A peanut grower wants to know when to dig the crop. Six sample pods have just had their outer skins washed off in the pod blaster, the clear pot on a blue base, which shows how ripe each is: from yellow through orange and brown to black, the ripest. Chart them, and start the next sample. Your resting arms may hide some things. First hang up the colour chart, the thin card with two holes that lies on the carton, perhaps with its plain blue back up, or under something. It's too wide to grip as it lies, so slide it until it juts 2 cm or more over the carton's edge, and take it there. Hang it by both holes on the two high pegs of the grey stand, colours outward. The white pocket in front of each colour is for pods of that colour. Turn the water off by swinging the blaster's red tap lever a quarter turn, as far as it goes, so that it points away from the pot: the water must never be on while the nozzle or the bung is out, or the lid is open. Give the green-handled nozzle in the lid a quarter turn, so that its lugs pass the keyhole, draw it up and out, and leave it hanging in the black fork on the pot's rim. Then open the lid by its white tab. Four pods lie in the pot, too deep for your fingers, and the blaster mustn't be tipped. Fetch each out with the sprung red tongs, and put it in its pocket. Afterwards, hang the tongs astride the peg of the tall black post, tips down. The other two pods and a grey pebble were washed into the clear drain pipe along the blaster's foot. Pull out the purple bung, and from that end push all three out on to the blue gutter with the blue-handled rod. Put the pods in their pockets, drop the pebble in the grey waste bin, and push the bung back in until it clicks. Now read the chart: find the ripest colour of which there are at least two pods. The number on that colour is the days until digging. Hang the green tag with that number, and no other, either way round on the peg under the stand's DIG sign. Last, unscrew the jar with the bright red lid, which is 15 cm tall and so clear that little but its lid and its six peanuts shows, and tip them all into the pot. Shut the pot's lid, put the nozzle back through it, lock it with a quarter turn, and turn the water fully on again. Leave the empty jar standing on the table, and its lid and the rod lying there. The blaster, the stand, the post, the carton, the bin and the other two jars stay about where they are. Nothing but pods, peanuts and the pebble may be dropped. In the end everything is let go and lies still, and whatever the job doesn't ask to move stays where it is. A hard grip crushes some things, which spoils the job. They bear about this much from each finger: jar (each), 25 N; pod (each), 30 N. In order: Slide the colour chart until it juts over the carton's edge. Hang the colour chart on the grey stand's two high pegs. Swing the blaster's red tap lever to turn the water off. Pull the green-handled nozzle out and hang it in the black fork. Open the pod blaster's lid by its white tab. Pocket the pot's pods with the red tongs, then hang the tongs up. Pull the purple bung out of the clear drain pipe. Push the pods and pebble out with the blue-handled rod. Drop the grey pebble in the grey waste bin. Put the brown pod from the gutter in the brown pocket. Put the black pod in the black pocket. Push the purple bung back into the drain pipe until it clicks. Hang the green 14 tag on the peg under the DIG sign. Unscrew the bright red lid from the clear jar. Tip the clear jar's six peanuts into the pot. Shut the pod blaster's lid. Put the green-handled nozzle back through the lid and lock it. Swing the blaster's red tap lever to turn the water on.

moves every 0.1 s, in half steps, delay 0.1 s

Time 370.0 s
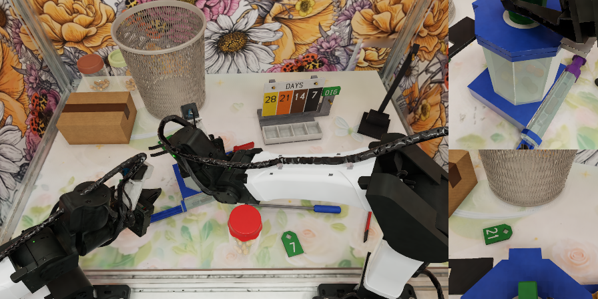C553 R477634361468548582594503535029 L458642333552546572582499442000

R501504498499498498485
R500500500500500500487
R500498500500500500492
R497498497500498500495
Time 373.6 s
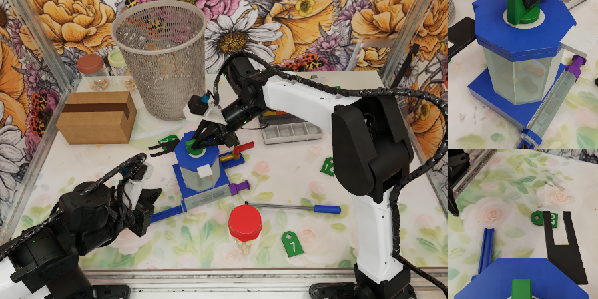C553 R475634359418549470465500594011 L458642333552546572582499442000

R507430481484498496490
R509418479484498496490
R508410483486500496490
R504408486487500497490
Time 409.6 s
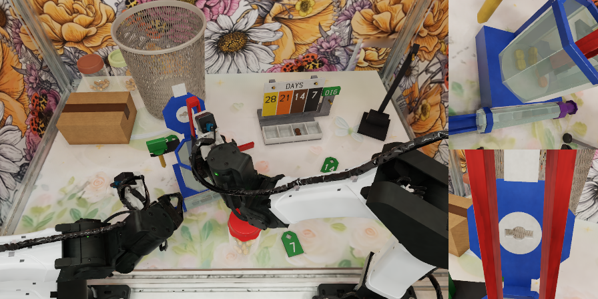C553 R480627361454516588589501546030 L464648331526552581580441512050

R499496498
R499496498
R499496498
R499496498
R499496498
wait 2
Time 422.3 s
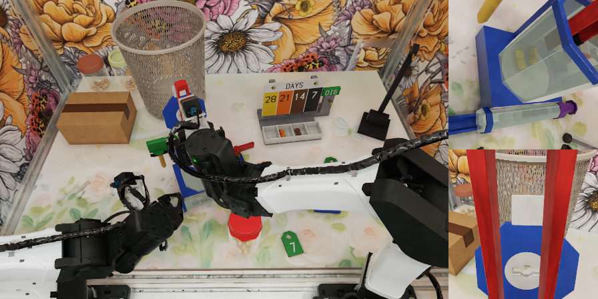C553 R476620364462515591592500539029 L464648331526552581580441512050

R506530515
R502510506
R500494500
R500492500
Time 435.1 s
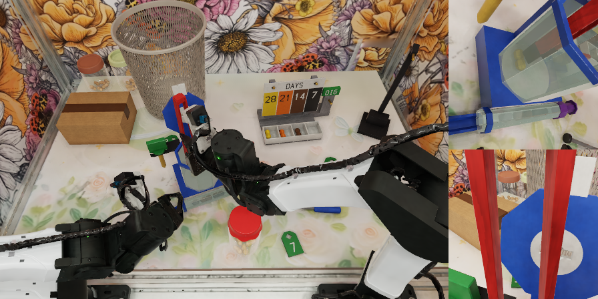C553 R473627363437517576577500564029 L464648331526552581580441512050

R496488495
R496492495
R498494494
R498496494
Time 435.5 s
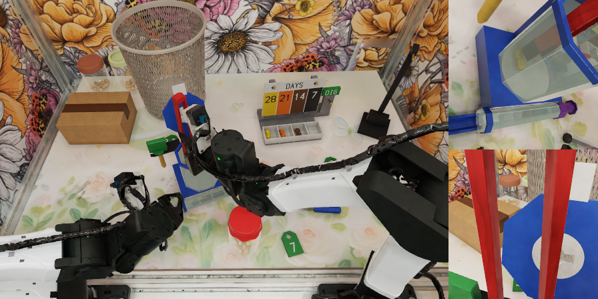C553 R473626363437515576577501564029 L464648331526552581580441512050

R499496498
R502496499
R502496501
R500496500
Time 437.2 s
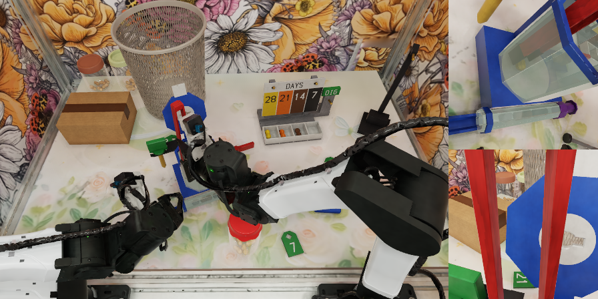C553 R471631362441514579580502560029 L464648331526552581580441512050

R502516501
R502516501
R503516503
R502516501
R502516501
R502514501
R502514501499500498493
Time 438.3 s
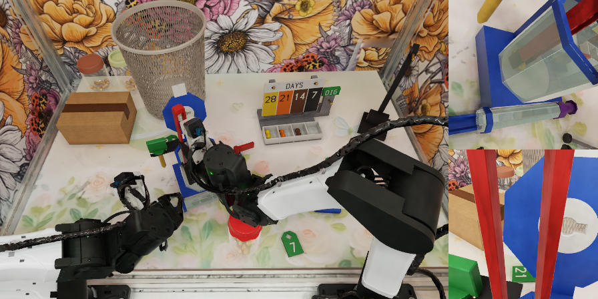C553 R472633362441516579581502559024 L464648331526552581580441512050

hold
R501498502502500499492
R501498502502500499492
R500498500500500500494
R500498500500500500494
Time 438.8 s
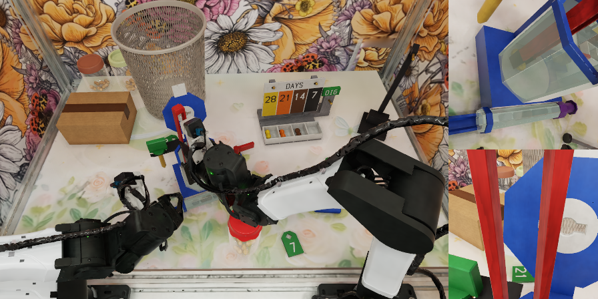C553 R472633362441516579581502559022 L464648331526552581580441512050

R500498500500500500494
R500498500500500500504
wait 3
R506490498496500495500
R511480495492500488500
R521450492492500486500
R528422490492498488500
R525386493496498495500
R519370495
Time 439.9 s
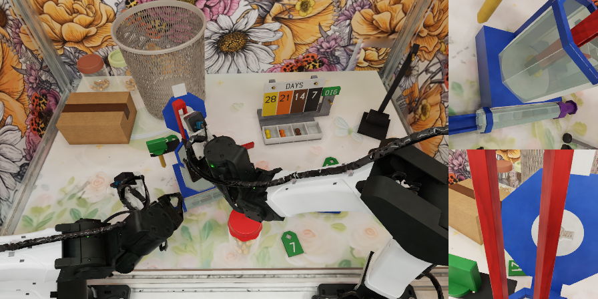C553 R475626361443521579581499559022 L464648331526552581580441512050

R512372497499498496500
R507382496499498496500
R507400496499498496500
R507410496
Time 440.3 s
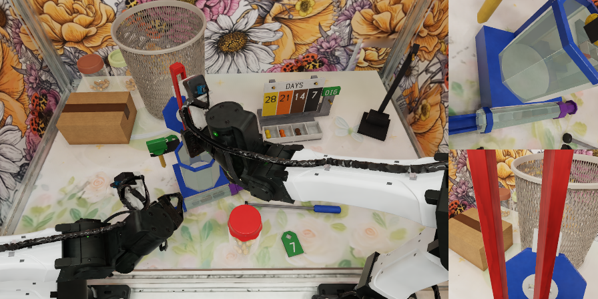C553 R476605361442517580581501558022 L464648331526552581580441512050

R505416496502498499500
R505414496505498505500
R507436496505498505500
R507456496
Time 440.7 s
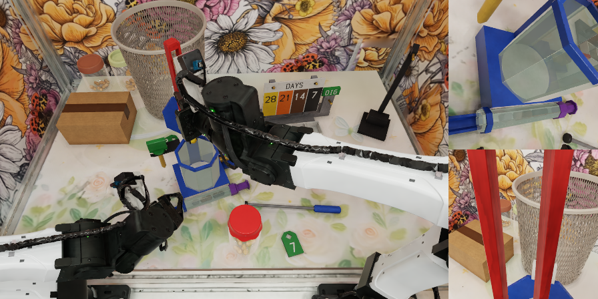C553 R475594361442517580581501558022 L464648331526552581580441512050

R507468496
R507472496
R507468496
R507468496
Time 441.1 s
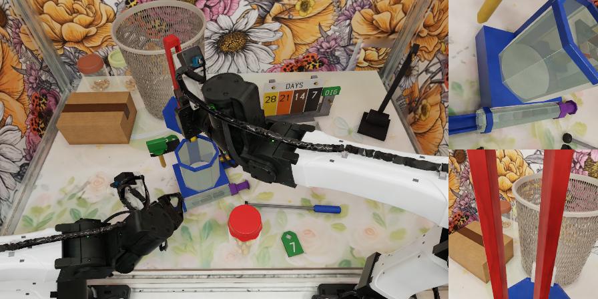C553 R475593361442517580581501558022 L464648331526552581580441512050

R505468496
R503476497
R499488498
hold
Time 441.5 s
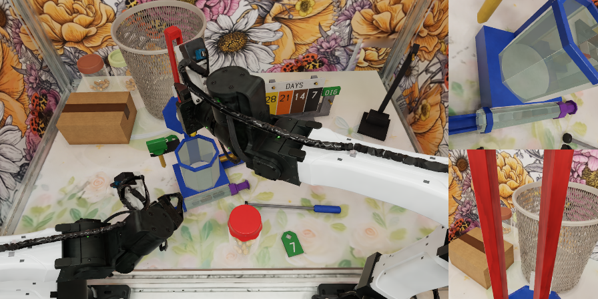C553 R476588361442514580581501559022 L464648331526552581580441512050

R498506501
R498506501
R499504502
R499504502
R499504502
R498504501
R498504501
R498504501
R498504501
R519510517501506502500
R543516534504512505500
R576536557504520507500
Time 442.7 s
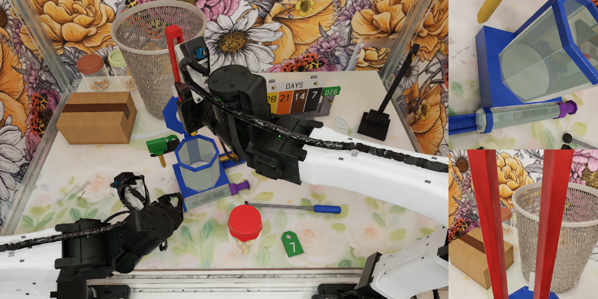C553 R477589362442514581581501558022 L464648331526552581580441512050

R600552567504526507500
R614554574506528507500
R617546575509528510500
R617544575509528510500
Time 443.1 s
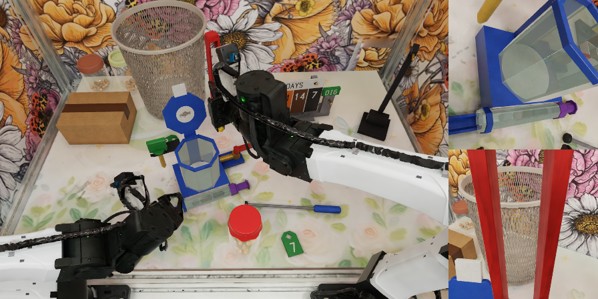C553 R494600374456516588590501544022 L464648331526552581580441512050

R614546574511528509500
R612552574510528507500
R609564577507528504500
R600572574505526503500
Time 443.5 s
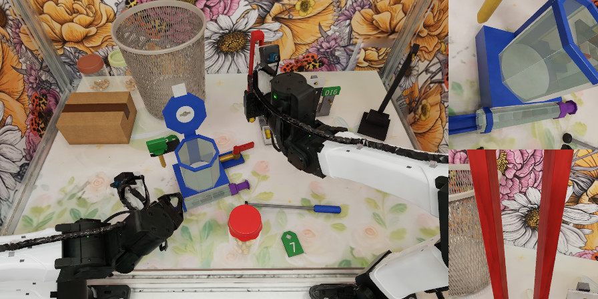C553 R515608388473512596596502527022 L464648331526552581580441512050

R591570566505524503500
R559570541507516502500
R536576523507508502500
R512580507502502501500
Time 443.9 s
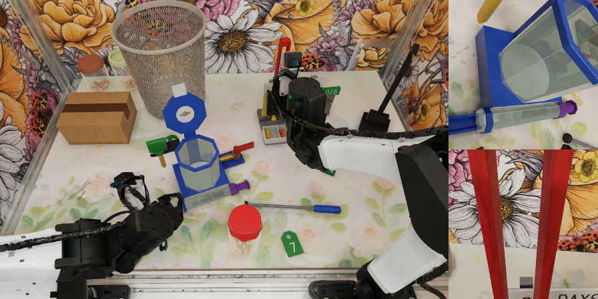C553 R530620398487513598599502513022 L464648331526552581580441512050

R504580499500500500500
R498554494498498499500
R498534492
R498516492
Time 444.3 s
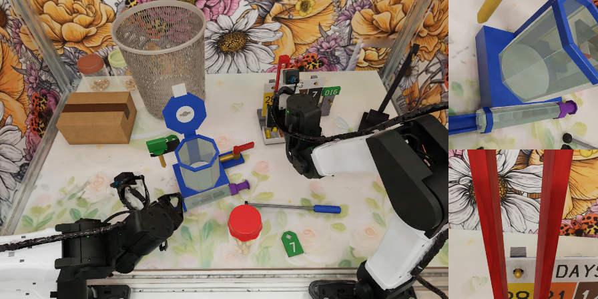C553 R531632399488515598599501512022 L464648331526552581580441512050

R498514492
R498518492498498499514
R500522492498500499506
R500522492
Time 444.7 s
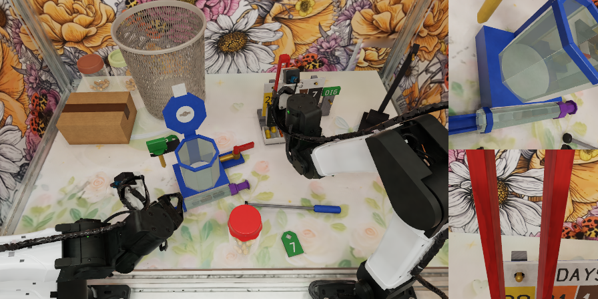C553 R531631399488513598599502512030 L464648331526552581580441512050

R500522492498500499495
R500520494
R501514496
R501504498
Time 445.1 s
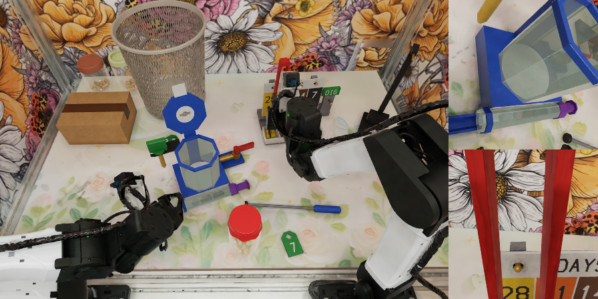C553 R531633399488515598599502512030 L464648331526552581580441512050

R501508498496500499500
R501516498493500496500
R503488497491500496500
R507462496488502495500
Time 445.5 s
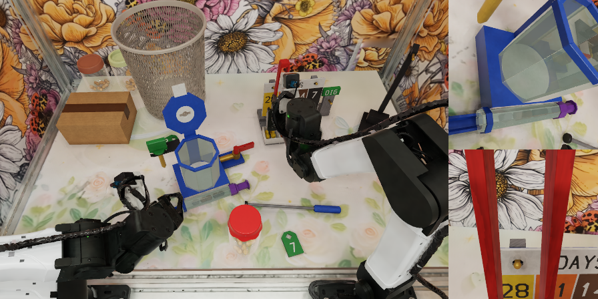C553 R532634398488516598599501512030 L464648331526552581580441512050

R553438487493514498500
R593410484503526503500
R637430476505536505500
R664470470501544504500
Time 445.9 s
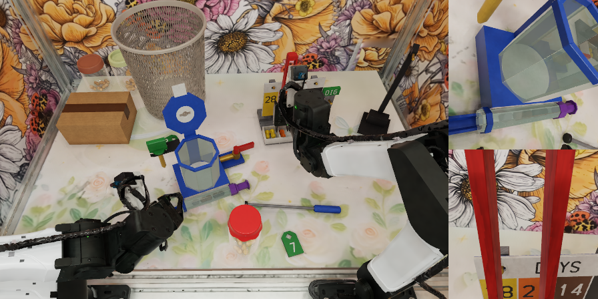C553 R539626397493517598600501507030 L464648331526552581580441512050

R670510460492544502500
R665520460490544503500
R661510461492544502500
R659502461497542503500
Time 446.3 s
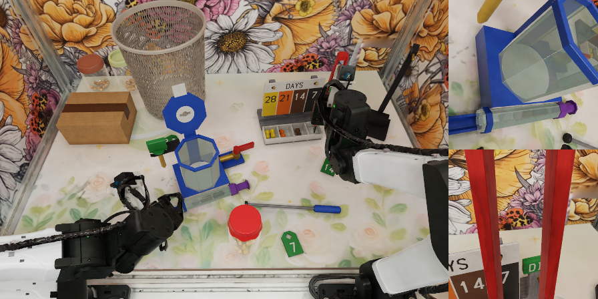C553 R566626392516519597599500483030 L464648331526552581580441512050

R647500463497540503500
R637502463497536503500
R609498482499526502500
R591496499499520502500
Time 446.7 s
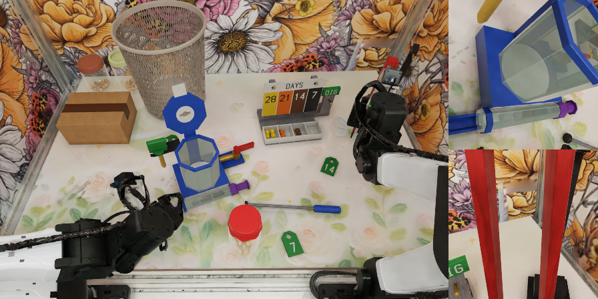C553 R591627387538520590592500461030 L464648331526552581580441512050

R560494521499510502500
R539492541501504502500
R517484537
R507482523
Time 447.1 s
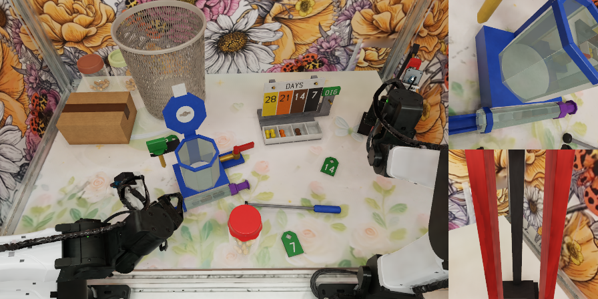C553 R602629388545522586588500453030 L464648331526552581580441512050

R503478510
R502476508
R502476508
R502476508
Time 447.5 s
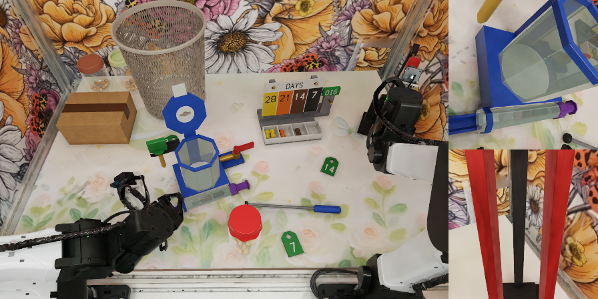C553 R602630389545523586589500454030 L464648331526552581580441512050

R502478508
R503486503
R501494502
hold
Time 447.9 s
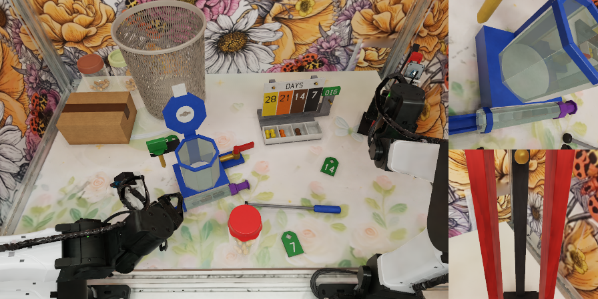C553 R603627391545521587589501454030 L464648331526552581580441512050

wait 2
R506498513
R512496528
R518500541
R523514545
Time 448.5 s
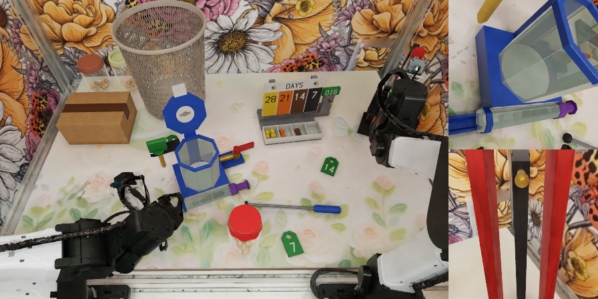C553 R604624393545519587589502454030 L464648331526552581580441512050

R523522545
R523520545496498501500
R515524531500498500500
R509534516
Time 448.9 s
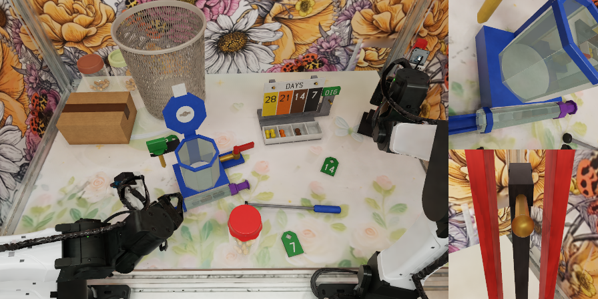C553 R608625401545519587589502454030 L464648331526552581580441512050

R502544506
R501550502498500499500
R499548496
R500546494492500500500
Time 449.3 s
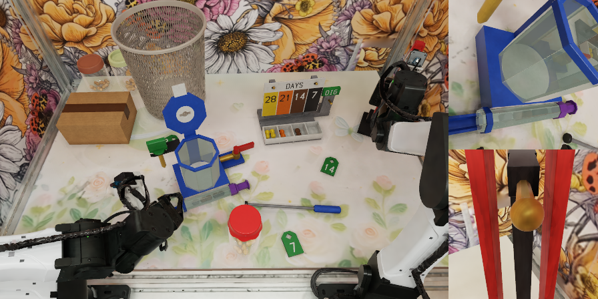C553 R609628403545518588589503454030 L464648331526552581580441512050

R500534492494500500500
R498528494
R500528494
R500528494
R500528494494500500523
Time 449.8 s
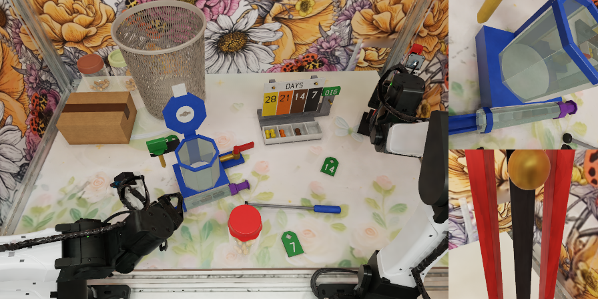C553 R608630402545519588589502454030 L464648331526552581580441512050

R498528494494500500523
R498526494496500499513
R501522496
R499512498
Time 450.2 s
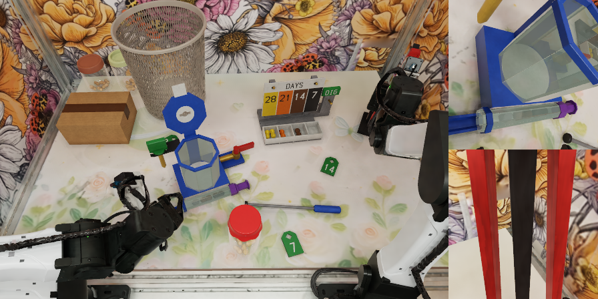C553 R608632402544520587589502454052 L464648331526552581580441512050

hold
R500496500
hold
R501498498498502501500
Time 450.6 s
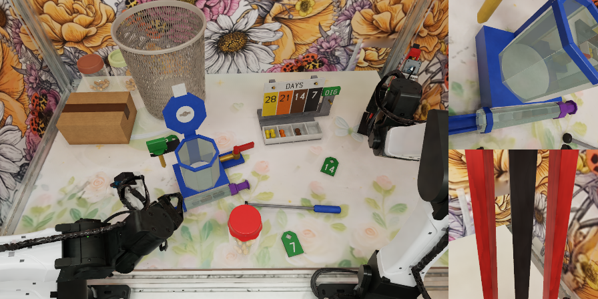C553 R608633402544521587589501454052 L464648331526552581580441512050

R501500498
R486500473497502503500
R470500446495502504500
R449510417489502513500
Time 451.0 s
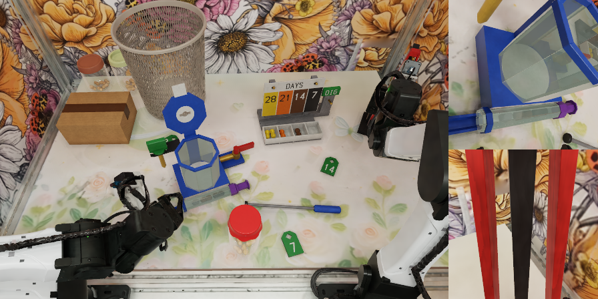C553 R608635400544522587589501454052 L464648331526552581580441512050

R434508404488502522500
R399526408479496550500
R375554411466494572500
R360570417457494585500
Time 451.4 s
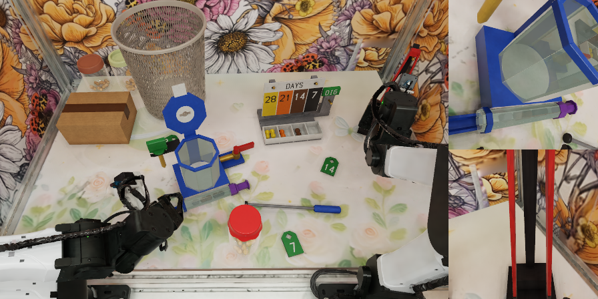C553 R597635387539532586589509456052 L464648331526552581580441512050

R354582417451494591500
R351582415444502589500
R352564417443510585500
R349550420439520579492
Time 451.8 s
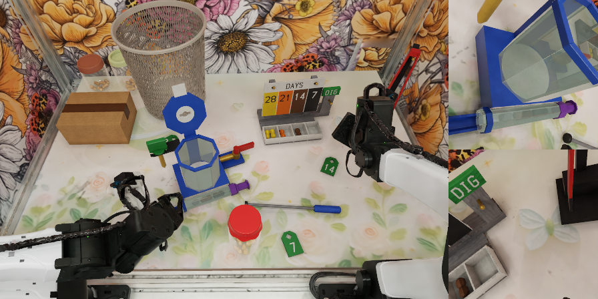C553 R574645377516560578583535457052 L464648331526552581580441512050

R350544418434526575492
R350548418428530568490
R353556415420534562495
R356558410416540549495
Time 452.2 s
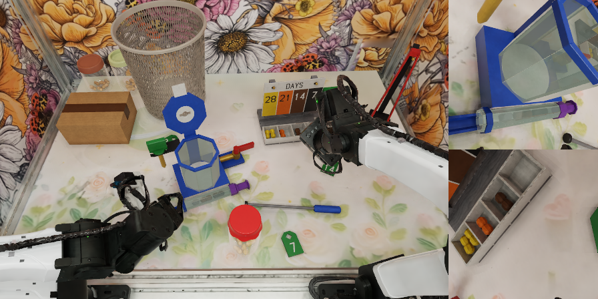C553 R548650369494581558565547441041 L464648331526552581580441512050

R360554409415544538500
R367546413417544523500
R379540418421542514500
R397532429429538506500
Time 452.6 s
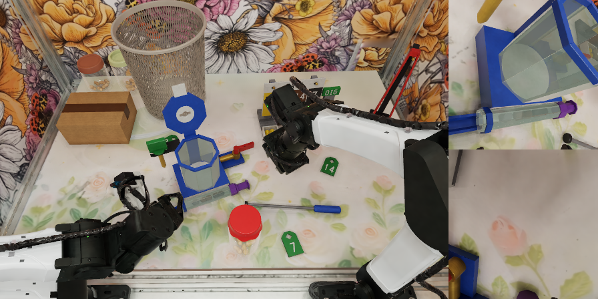C553 R524658360483595527547532418038 L464648331526552581580441512050

R411526434436532501500
R431518449451522497500
R445516461462514496500
R472508466474510495500
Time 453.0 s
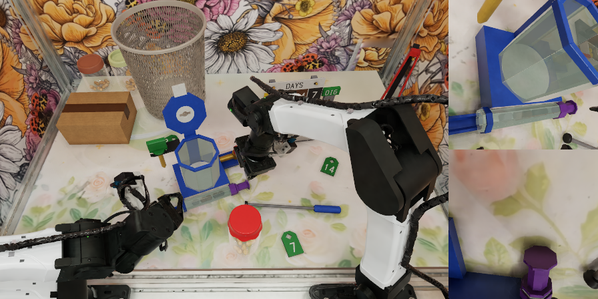C553 R507662356480598505536512408038 L464648331526552581580441512050

R491502469481508493500
R506498469485506492500
R509498473488502493500
R507498475488502493500
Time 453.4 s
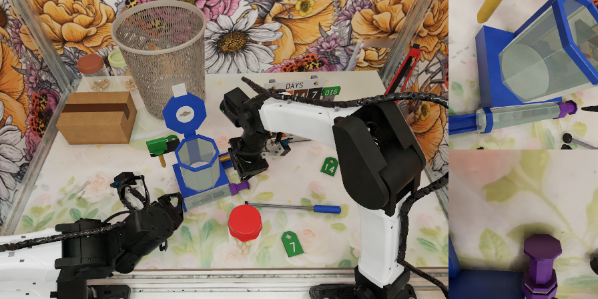C553 R504663355480598502533508406038 L464648331526552581580441512050

R506498476488500493500
R506498477490500494500
R505500482493500496500
R506504486495500495500
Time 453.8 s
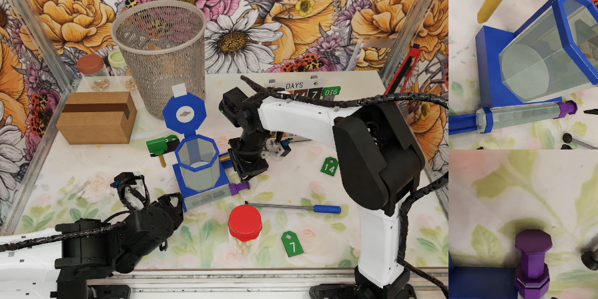C553 R504663354482598499533505406038 L464648331526552581580441512050

R504504493
R503502497
hold
hold
